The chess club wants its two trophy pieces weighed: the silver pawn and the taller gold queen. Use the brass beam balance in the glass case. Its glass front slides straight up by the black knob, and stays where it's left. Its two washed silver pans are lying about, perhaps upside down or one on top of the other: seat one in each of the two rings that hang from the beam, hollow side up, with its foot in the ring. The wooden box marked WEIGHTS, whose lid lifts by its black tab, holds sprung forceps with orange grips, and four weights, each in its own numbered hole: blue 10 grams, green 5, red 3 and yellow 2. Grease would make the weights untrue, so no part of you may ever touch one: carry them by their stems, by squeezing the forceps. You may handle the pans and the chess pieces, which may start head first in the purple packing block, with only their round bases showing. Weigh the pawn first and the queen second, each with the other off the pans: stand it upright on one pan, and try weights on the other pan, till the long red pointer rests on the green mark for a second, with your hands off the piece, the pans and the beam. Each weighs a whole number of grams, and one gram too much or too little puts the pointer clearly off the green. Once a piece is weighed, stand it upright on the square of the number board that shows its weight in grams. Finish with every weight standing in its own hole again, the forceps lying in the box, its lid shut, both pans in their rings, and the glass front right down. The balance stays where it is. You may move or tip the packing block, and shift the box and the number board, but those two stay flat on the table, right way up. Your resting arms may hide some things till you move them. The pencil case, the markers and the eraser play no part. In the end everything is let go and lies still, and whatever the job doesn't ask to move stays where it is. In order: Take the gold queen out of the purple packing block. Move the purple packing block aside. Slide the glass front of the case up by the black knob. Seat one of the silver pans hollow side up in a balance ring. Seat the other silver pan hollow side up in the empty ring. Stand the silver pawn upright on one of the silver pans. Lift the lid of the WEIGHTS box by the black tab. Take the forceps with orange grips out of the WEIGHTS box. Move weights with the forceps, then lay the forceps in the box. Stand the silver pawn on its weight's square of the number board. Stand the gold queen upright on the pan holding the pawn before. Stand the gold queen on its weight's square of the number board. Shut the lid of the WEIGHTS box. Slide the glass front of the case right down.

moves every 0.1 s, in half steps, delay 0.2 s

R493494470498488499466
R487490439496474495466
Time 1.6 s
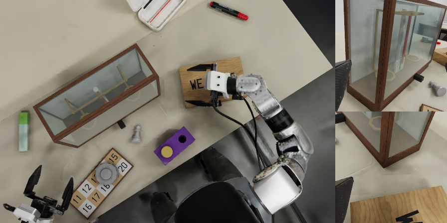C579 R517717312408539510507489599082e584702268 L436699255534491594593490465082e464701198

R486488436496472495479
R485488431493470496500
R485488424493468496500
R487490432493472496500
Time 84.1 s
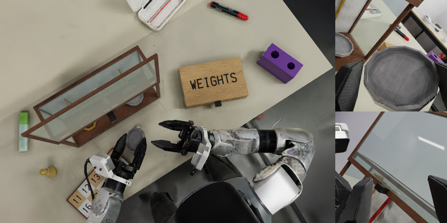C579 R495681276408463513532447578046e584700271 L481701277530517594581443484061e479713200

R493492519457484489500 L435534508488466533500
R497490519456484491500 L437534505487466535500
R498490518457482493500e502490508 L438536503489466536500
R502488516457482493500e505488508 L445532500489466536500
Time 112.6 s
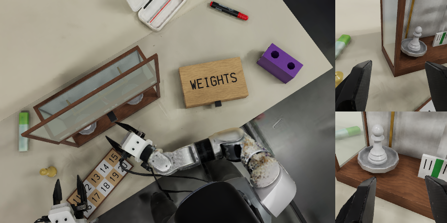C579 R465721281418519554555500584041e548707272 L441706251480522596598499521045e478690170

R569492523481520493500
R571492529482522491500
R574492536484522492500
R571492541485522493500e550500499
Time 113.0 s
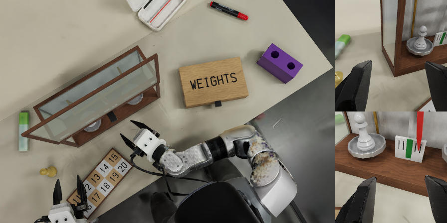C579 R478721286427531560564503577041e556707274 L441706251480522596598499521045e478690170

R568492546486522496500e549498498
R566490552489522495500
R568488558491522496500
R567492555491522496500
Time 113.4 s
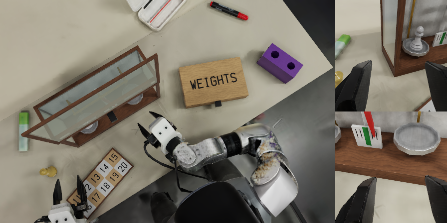C579 R489721292435539565572505569041e563706275 L441706251480522596598499521046e478690170

R567492555491524496500
R572494544491524496500
R580496535492526495500
R581496529493526496500
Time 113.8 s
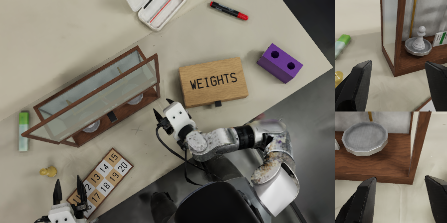C579 R501721302447546571581504558041e572703276 L441706251480522596598499521046e478690170

R583494515494528498500
R584494502493528500500
R584496495491526499500
R581494488494526498500e550494459
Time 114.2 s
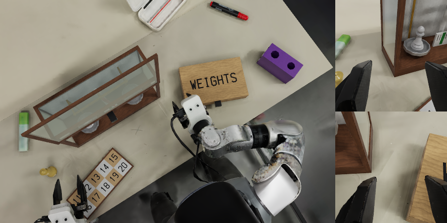C579 R516722304460552576589502545041e581700274 L441706251480522596598499521046e478690170

R580496480494526498500e547494452
R572494477497524498500
R553490489501516498500
R543490489502514501500
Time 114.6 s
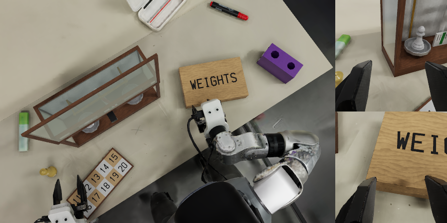C579 R528723300471557577594502533041e588699268 L441706251480522596598499521046e478690170

R539494487500512500500
R539496487500512500500
R534496488501510498500
R529496492501508498500
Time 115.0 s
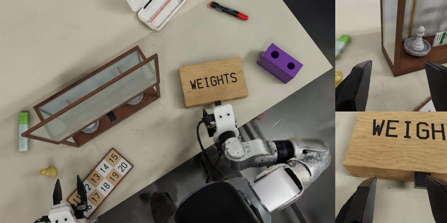C579 R535723297478559578596502527041e592697264 L441706251480522596598499521046e478690170

R524494492501508498500
R523496494500506500500e513498473
R522496492500506500500e512500470
R520498494501506498500
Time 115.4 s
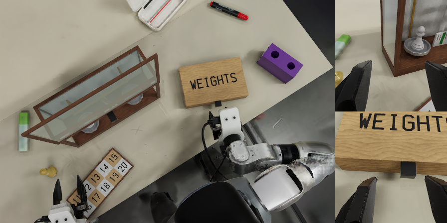C579 R540723295482560578598501522041e595695260 L441706251480522596598499521046e478690170

R518496495
R512496496
R507494497
R504492498
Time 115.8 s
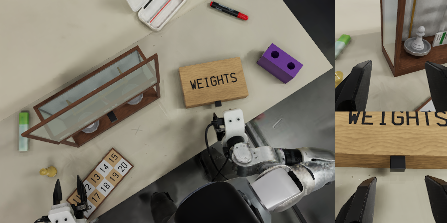C579 R542723294485560578598499520041e596695258 L441706251480522596598499521046e478690170

R504492498
R504494498
R502494497
R500494496
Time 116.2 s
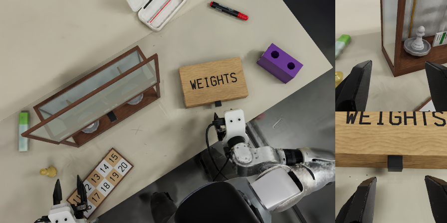C579 R543723295485560579598499519041e597695257 L441706251480522596598499521046e478690170

R499494497
R497494498
R495494497
R495494497
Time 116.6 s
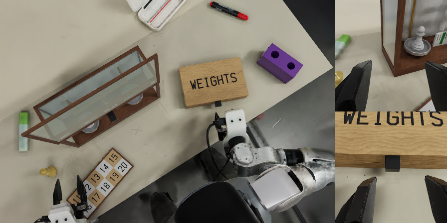C579 R543723295486560579598499519041e597694257 L441706251480522596598499521046e478690170

R495494497
R493494496
R490508508
R488522519
R489536531499502502500
R505556541500508493500
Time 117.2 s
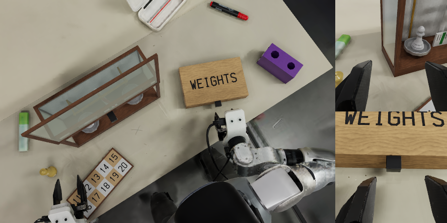C579 R542723295483559579598501520041e597695258 L441706251480522596598499521046e478690170

R513558542498508489500
R518554538499508487500
R521546535499508487500
R521542535498508489500
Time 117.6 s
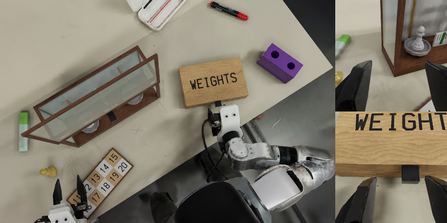C579 R538726299479558579597505522041e594697258 L441706251480522596598499521046e478690170

R520536527498508489494
R522530521498508489494
R521524516499508490488
R519524515498506492488
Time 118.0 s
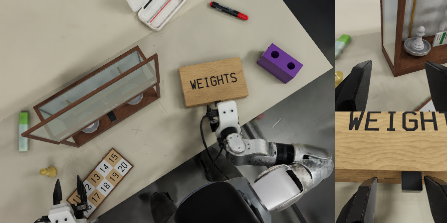C579 R538729302481558579598504521036e594698259 L441706251480522596598499521046e478690170

R516522515498506492488
R516522515498506492488
R515520510498506492488
R513514506499504494489
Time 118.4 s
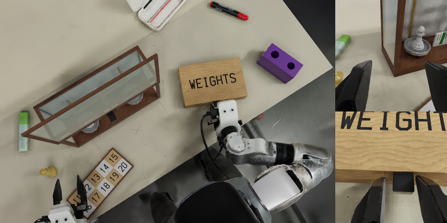C579 R539731303483559579598502520020e593698259 L441706251480522596598499521046e478690170

R511512505499502494490
R509512504499502494494
R509512504499502494494
R510490506509502497494
